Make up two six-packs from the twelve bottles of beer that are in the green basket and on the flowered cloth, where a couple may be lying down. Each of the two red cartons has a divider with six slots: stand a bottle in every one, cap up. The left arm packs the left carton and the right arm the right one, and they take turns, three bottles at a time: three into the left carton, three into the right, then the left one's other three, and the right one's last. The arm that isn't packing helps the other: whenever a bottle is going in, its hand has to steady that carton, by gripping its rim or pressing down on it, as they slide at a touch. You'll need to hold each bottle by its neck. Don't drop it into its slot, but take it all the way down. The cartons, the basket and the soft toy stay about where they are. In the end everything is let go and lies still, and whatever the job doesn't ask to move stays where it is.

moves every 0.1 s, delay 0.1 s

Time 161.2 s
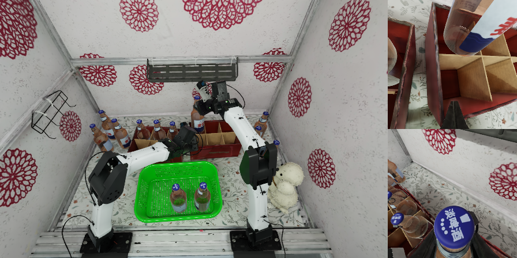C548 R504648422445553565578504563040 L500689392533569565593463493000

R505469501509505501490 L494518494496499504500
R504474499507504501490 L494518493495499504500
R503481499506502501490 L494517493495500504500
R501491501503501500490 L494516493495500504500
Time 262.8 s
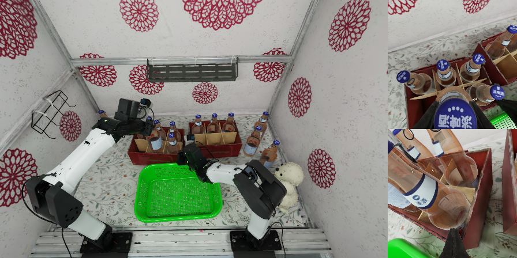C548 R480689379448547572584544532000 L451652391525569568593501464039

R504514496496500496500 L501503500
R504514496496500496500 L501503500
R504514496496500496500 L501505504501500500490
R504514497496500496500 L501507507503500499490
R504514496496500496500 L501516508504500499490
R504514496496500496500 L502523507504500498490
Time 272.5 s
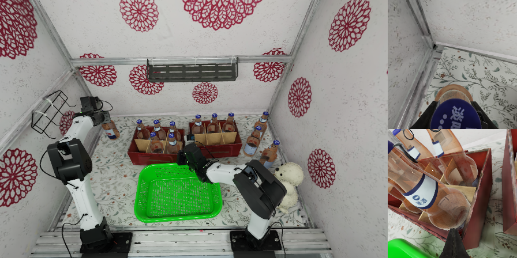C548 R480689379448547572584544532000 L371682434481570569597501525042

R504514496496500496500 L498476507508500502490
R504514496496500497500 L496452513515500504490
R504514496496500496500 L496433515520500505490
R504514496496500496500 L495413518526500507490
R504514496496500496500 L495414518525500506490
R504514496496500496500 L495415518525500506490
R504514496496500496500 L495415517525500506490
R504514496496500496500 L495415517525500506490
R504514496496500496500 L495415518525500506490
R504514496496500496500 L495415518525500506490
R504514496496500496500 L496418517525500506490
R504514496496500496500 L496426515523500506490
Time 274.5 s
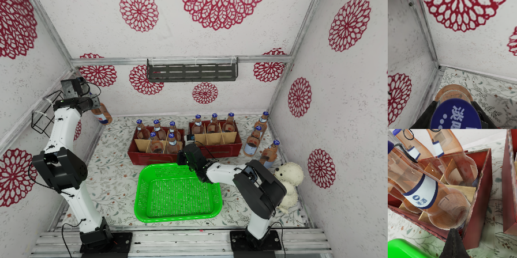C548 R480689379448547572584544532000 L375643425480556580597500524042

R504514496496500496500 L520506477495503499490
R504514496496500496500 L515510482496502499490
R504514496496500496500 L513510485497502499490
R504514496496500496500 L512507485
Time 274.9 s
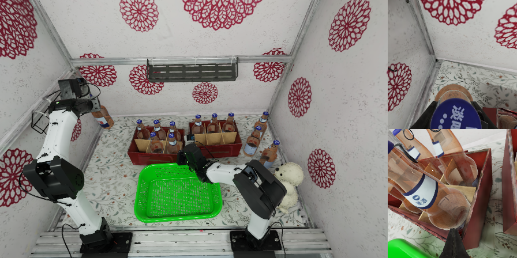C548 R480689379448547572584544532000 L381641416483560578598501521042

R504514496496499496500 L512501487
R504514496496500496500 L512498490501502500490
R504514496496500496500 L510498492
R504514496496500496500 L508502494
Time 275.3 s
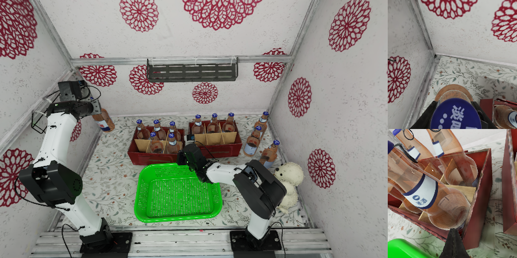C548 R480689379448547572584544532000 L384640411484561577598501520042

R504514496496500496500 L508506494
R504514496496500496500 L508508495
R504514496496500496500 L508508496499501500490
R504514496496500496500 L506507498
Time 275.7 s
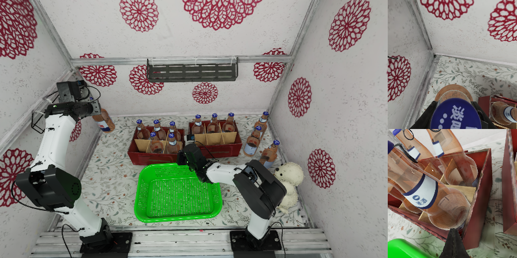C548 R480689379448547572584544532000 L386639408485561578598501519042

R504514496496500496500 L503507500
R504514496496500496500 L502507501
R504514496496500496500 L502508502
R504514496496500496500 L502508502
R504514496496500496500 L502508502
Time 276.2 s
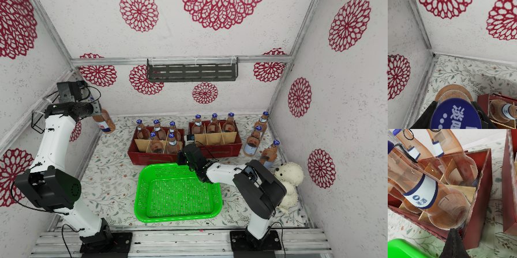C548 R480689379448547572584544532000 L386639407485561578598501518042

R504514496496499496500 L501506503
R504514496496500496500 L501501504
R504514496496500496500 L500497504
R504514496496500497500 L499494504503500500490
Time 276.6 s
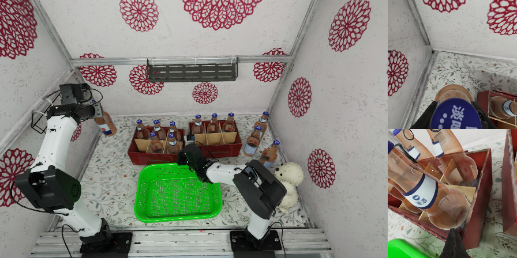C548 R480689379448547572584544532000 L387642407486563576598501518042

R504514496496500496500 L499495503
R504514496496499496500 L499497502
R504514496496499496500 L499498501
R504514496496499496500 L499497501
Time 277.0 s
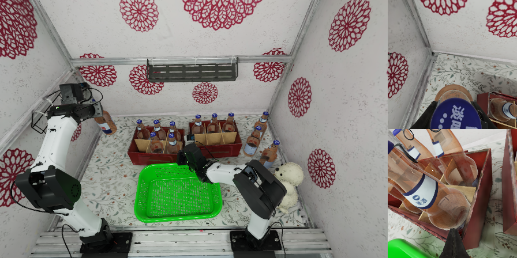C548 R480689379448546572584544532000 L387641408486562577598500518042

R504514496496500496500 L513499495499503500490
R504514496496500496500 L526500488497506500490
R504514496496499496500 L539499482495509500490
R504514496496500496500 L547500478494512500490
R504514496496500496500 L542503477493511499490
R504514496496499496500 L539507477492510500490
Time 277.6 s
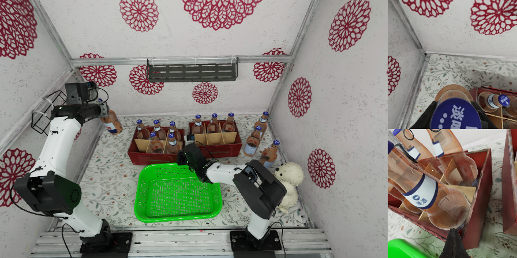C548 R480689379448546572584544532000 L399637404492561579600501509042

R504514496496499496500 L537512477490510500490
R504514496496499496500 L535514478490509501490
R504514496496500496500 L537516478490510501490
R504514496496500496500 L537515479490510502490
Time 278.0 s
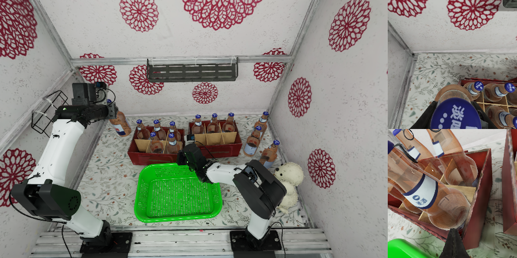C548 R480689379448546572584544532000 L412635399501563578600500498042

R504514496496499496500 L534515481491509502490
R504514496496500496500 L522515486492506502490
R504514496496499496500 L517516488492505502490
R504514496496499496500 L513518489492504502490
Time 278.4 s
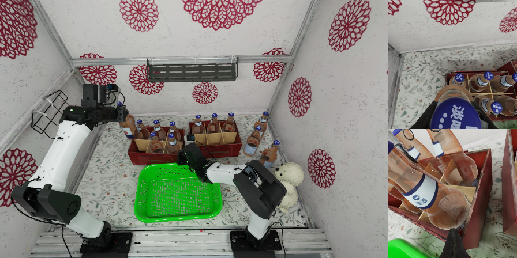C548 R480689379448546572584544532000 L423636395509565575599501487042

R504514496496500496500 L513519489492504502490
R504514496496499496500 L512520489492503502490
R504514496496499496500 L510519490492503502490
R504514496496500496500 L504520493493501502490
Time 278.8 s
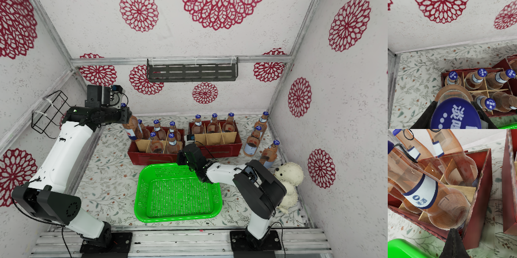C548 R480689379448546572584544532000 L427637394512566574599501484042

R504514496496499496500 L499521495495500502490
R504514496496500496500 L498522497495500502490
R504514496496499496500 L498520498495500501490
R504514496496500496500 L498517499496499501490
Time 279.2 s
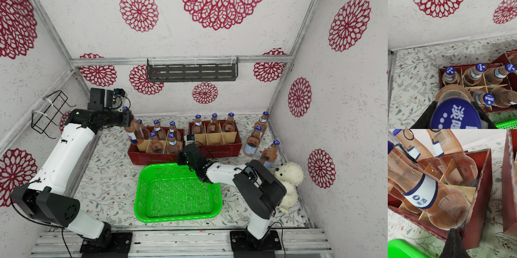C548 R480689379448546572584544532000 L428640392512568572599501483042

R504514496496500496500 L498516499497500501490
R504514496496500496500 L498514499497500501490
R504514496496499496500 L498511499497500501490
R504514496496499496500 L499509500497500501490
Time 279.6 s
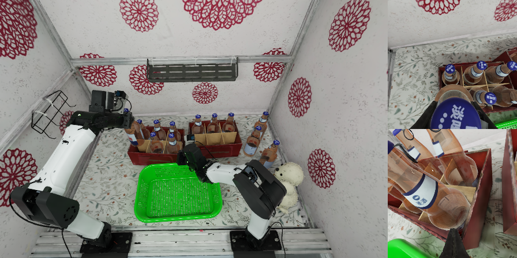C548 R480689379448546572584544532000 L428642392512569572599501483042

R504514496496499496500 L499509500497500501490
R504514496496499496500 L498509499497500501490
R504514496496499496500 L499509499497500501490
R504514496496499496500 L499509499497500501490
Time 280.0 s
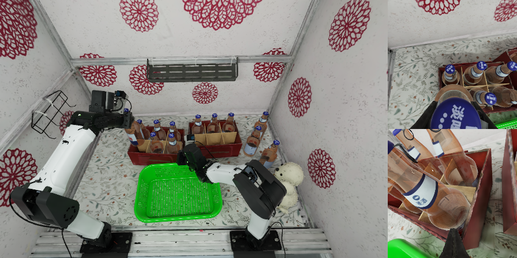C548 R480689379448546572584544532000 L428643392512569572599501483042

R504514496496500496500 L500507499
R504514496496499496500 L499505500
R504514496496499496500 L500504500
R504514496496500496500 L499504500
R504514496496499496500 L500507501
R504514496496500496500 L499509503499500501490
R504514496496499496500 L499512503
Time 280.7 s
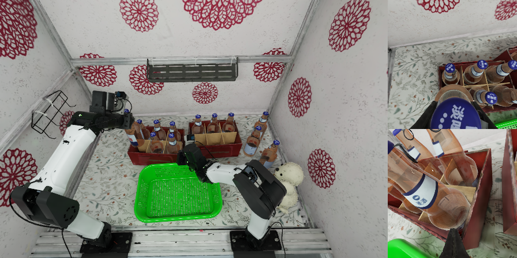C548 R480689379448546572584544532000 L428644392512569571599501483042

R504514496496499496500 L499513504
R504514496496499496500 L499511505
R504514496496499496500 L500508505503500500490
R504514496496499496500 L500506505504500500490
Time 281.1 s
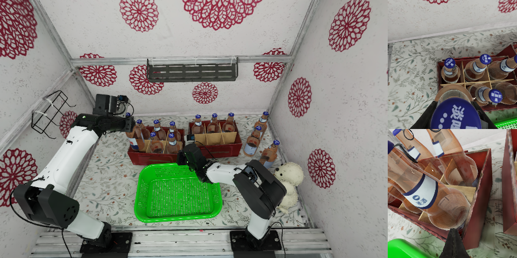C548 R480689379448546572584544532000 L428649392511572568599501483042

R504514496496499496500 L500505504504500500490
R504514496496500496500 L500502502504500500490
R504514496496499496500 L500499502505500500490
R504514496496500496500 L499496501505500500490
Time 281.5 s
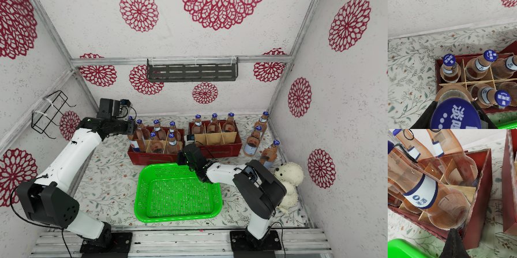C548 R480689379448546572584544532000 L428655392511573567599501483042

R504514496496500496500 L499495500505500500490
R504514496496500496500 L499495500504500500490
R504514496496499496500 L499497499504500500490
R504514496496499496500 L499497499503500500490
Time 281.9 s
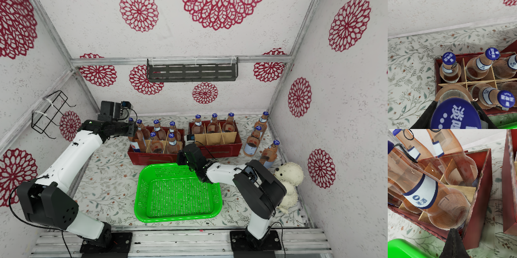C548 R480689379448546572584544532000 L428658392511573568599501483042

R504514496496500496500 L499495499503500500490
R504514496496499496500 L499492499503500500490
R504514497496500496500 L499490500504500500490
R504514496496499496500 L499491500504500500490
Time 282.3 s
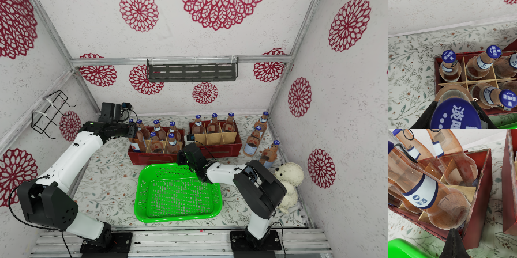C548 R480689379448546572584544532000 L428659392511573568599501483042

R504514496496499496500 L499491500503500500490
R504514496496499496500 L499494500
R504514496496499496500 L499497501
R504514496496499496500
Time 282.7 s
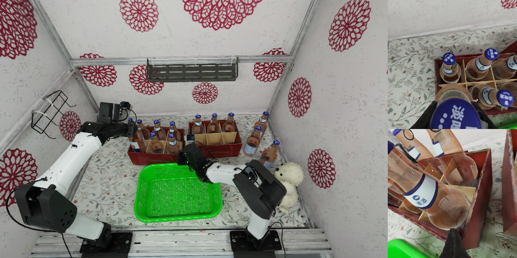C548 R480689379448546572584544532000 L428657392512571570598501483042

R504514496496499496500
R504514496496499496500 L500503505503500500490
R504514496496499496500 L500506509505500499490
R504514496496499496500 L501520510505500499490
R504514496496499496500 L500532509505500499490
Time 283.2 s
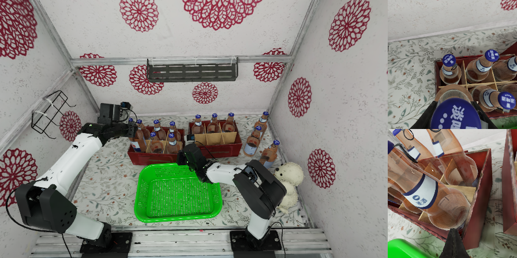C548 R480689379448546572584544532000 L428658393512569571598501483042

R504514496496500496500 L500540505503500499490
R504514496496499496500 L500542503501500500490
R504514496496499496500 L500525504
R504514496496499496500 L501516505503500499490
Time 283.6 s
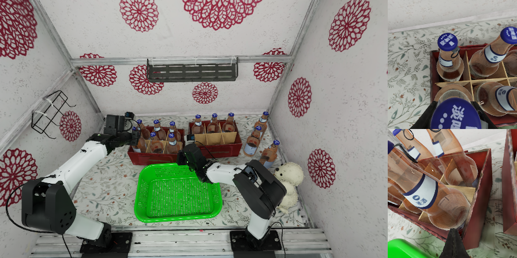C548 R480689379448546572584544532000 L428673392511571570598501483042

R504514496496499496500 L501513506503500499490
R504514496496499496500 L501515505
R504514496496499496500 L500518502
R504514496496499496500 L500519499498500500490
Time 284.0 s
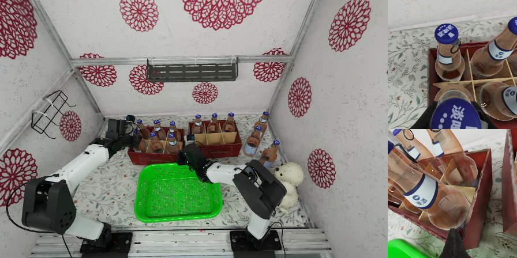C548 R480689379448546572584544532000 L428677392512569572598502483042

R504514496496499496500 L500519499
R504514496496499496500 L499526494493500501490
R504514496496500496500 L498534488489500502490
R504514496496499496500 L498531488489500501523
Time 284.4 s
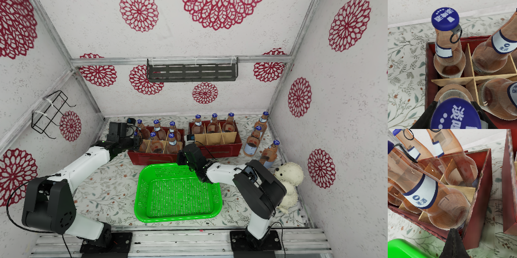C548 R480689379448546572584544532000 L428680391511570571598502482042

R504514496496499496500 L498528489490500501523
R507496492494500495500 L497508481493500501521
R511479488493500494500 L494502465490500501500
R511454488494499495500 L493497457485500502500
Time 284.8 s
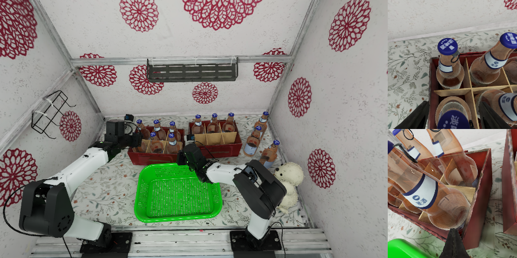C548 R481689379449548571585543531000 L428670394513559579598502483063

R509431489498499499500 L493496456481500503500
R503434496502499503500 L494525464475500504500
R499448499505499504500 L495556469470500505500
R500470499503499503500 L496582474465500506500
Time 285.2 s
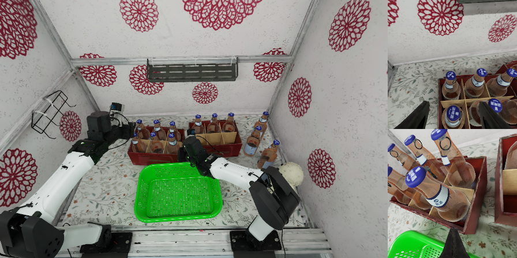C548 R483678376452554569587541529000 L427645389515544589599501483063

R500479500503499503500 L497588477464500506500
R498475502504499504500 L497584478466500506500
R497472504505499505500 L497581479467500505500
R496472503505499505500 L497576480469500505500
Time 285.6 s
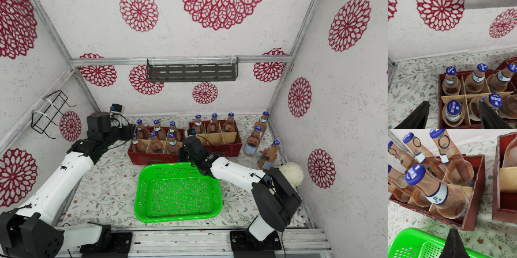C548 R484678375453557567587540528000 L427649388514549586599502483063

R496473503505499505500 L497565479473500504500
R497480502504499504500 L497549479479500503500
R499491501503500502500 L497531480485500502500
L498520484489500501500
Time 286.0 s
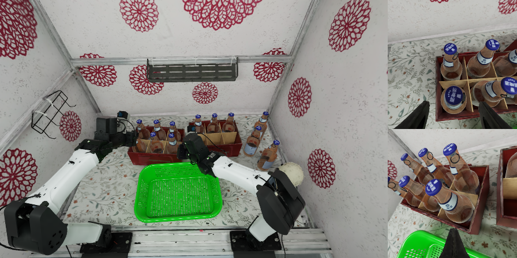C548 R483671375450552569585542530000 L427662386512563577599502483063

L499514487491500501500
R500502502 L499511489493500501500
R500502501 L499507492495500500500
R501503501 L499503496
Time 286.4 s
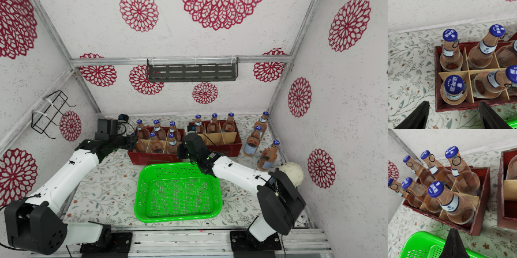C548 R483670376449551569585543531000 L426666383511569572598502483063

R501504501
R502505501
R502505500 L500497501
R502506500 L500497502
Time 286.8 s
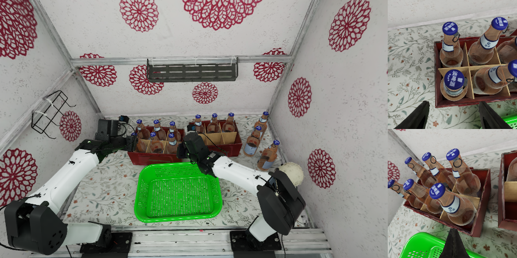C548 R482670376449550570585543531000 L426667382511570570599502483063

R501506499 L500497502
R501505499 L500497502
R500503500 L501497502
R501503500 L500497502
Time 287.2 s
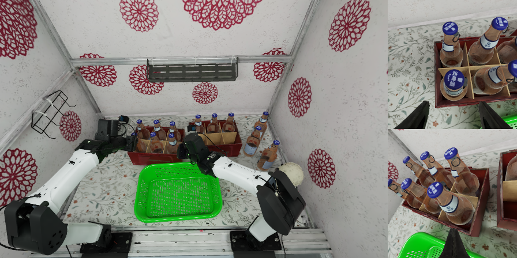C548 R483671376450550570585542531000 L426667382511570570599501483063

R500503500 L500497502
R500502500 L500497501
L500497501
L500497501
R514502504499503496500 L507496497502496499500
R529503507499506493500 L514494492503491498500
R536503508499508491500 L515494490503488497500
R544499509499510491540 L522494489504489497500
R547493508500510492540 L523497491504489497500
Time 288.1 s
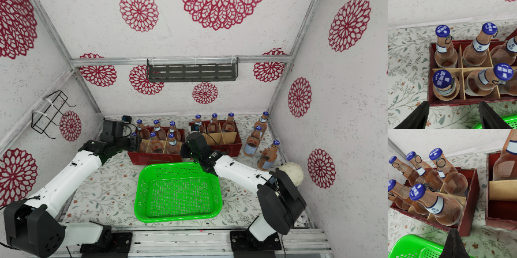C548 R489673378456554572589538526007 L431665380510568572599499488063

R548489508501510492540 L526501493504490497500
R549489508501511492525 L529504495504490497500
R549491506500511492517 L529506497504490497500
R548492505499511492505 L529509499503490498500
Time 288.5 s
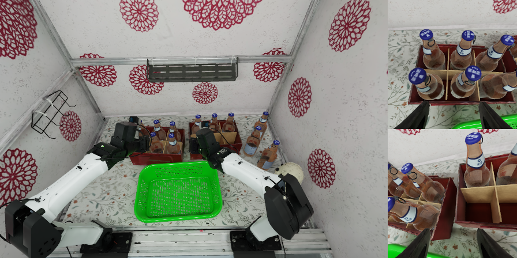C548 R503671383469556577594531516061 L443662378509564576600495492063

R549492504499511492500 L530512500503491498500
R549491504499511492500 L530510500503491498500
R547489503500510492500 L530506501504491498500
R547487503500510493500 L531504501505491497500
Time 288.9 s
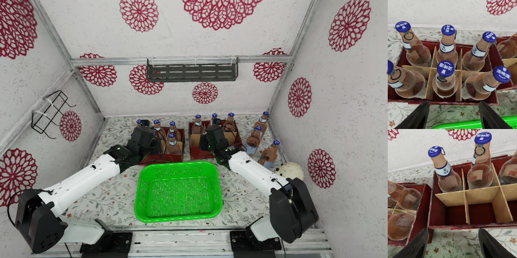C548 R518671386482559579597524504063 L455666377508563578600492496063

R547485503500511493500 L533502502507491497500
R546485503500511494500 L532502502507491497500
R546483503500511494500 L532504503507491497460
R546479503501510494500 L533504504507491497460
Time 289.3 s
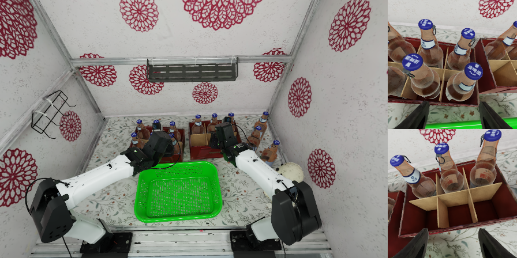C548 R532671388496561579598517492063 L468668376507559580599489500054

R545477503501510494500 L531505504507491497460
R546476502501510494500 L532507506507492497475
R546478502501511494500 L531509509507492497487
R545479501500510494500 L529510511507492498500
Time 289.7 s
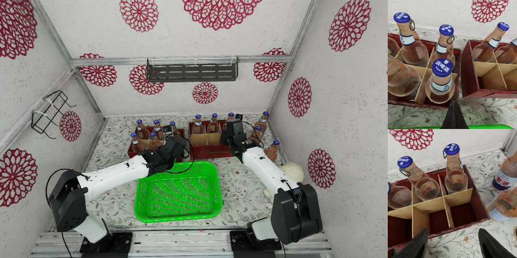C548 R547669390509562578597511480063 L480671377506555584599485503000

R545480499500511495500 L528512515507492498500
R545480499500510495500 L526513517507492498500
R542482499499510495500 L523513518506492498500
R530485498499507496500 L515510513505494499500
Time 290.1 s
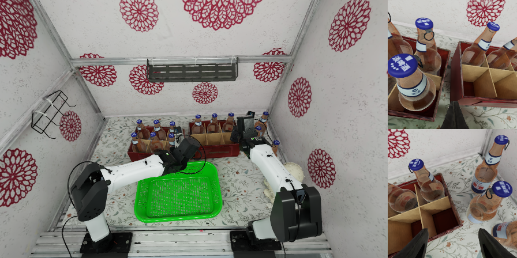C548 R561666390521562575595506469063 L490675382503550586598481507000

R524487499499506496500 L509511511504495500500
R521491499499505497500 L505511509503495501500
R523492499499505497500 L506512510503495501500
R521491499499505498500 L504514509502496502500
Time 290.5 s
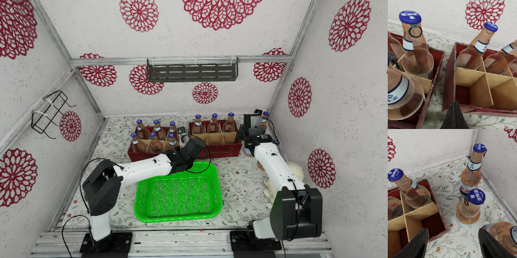C548 R569664390528562573593502463063 L494678385502548588597478510000

R517489500499504498500 L502513507502496503500
R513489500500503499500 L501511505502496503500
R512491500500503499500 L502509505502497503500
R512492499500503499500 L501510505501497503500
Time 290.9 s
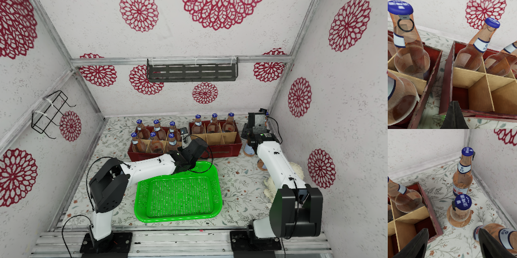C548 R574664391531562572591500459063 L496681387501547588597477511000

R512492499500503499500 L501510505501497503500
R511491500500503499500 L501510504501497503500
R508491500 L500510502501497503500
R505491500 L498508501501497504500
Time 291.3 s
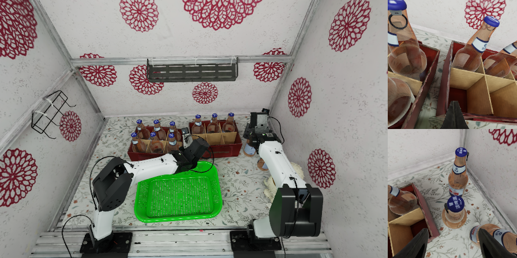C548 R576664390533563570591500457063 L498682389501546589596476511000

R504491500 L498507500501498504500
R503491500 L498506500501498504500
R503491500 L498506500500498504500
R503493500 L497507499500498504500
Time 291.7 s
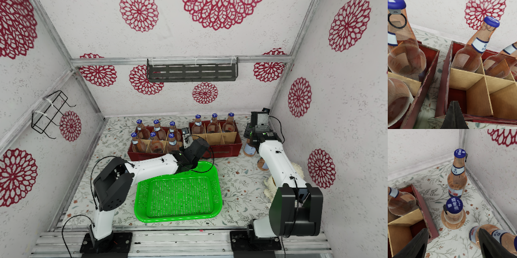C548 R577663391534562570590499457063 L498682389501545589596476512000

R502497499 L497507499500498504500
R501500498 L497506499499499503500
L497504499
L498503499
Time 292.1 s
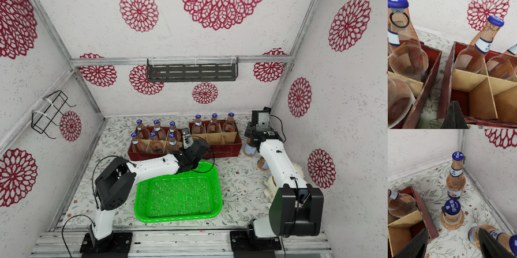C548 R578662390535562570590499456063 L497683390498545589597478514000

L499502499
hold
hold
hold
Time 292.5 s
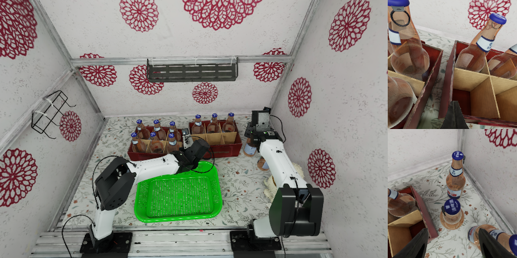C548 R578662390535563570590499456063 L497684389497545589597479514000

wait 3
R503507512503500500500
R507516524506499500500
R507518526506499500500
R508533524
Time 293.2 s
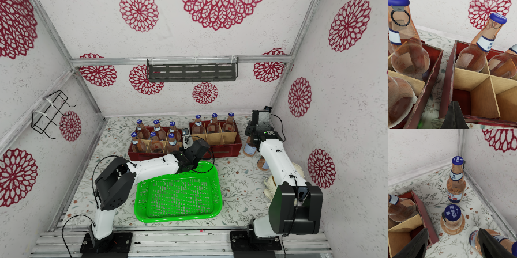C548 R579662393536560572590500455063 L497684389497545589597479514000

R506539521500498500500
R505536519
R504535514497498501500
R503533509497498501500
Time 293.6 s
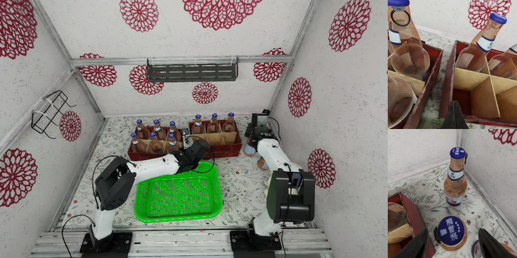C548 R582672399537560571589499455063 L497684389497545589597479514000

R501523506498498501487
R499518503498498501486
R498513502499498501492
R497511501
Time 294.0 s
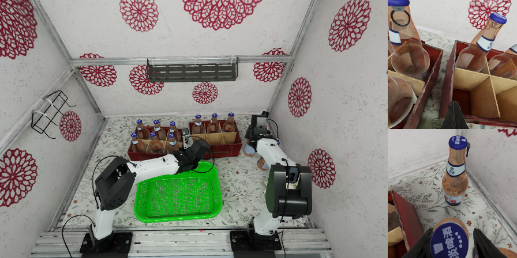C548 R583677400537561570589498454050 L497684389497545589597479514000

R497512501
R497513500498498501500
R498511500498498501460
R498508500498498501460
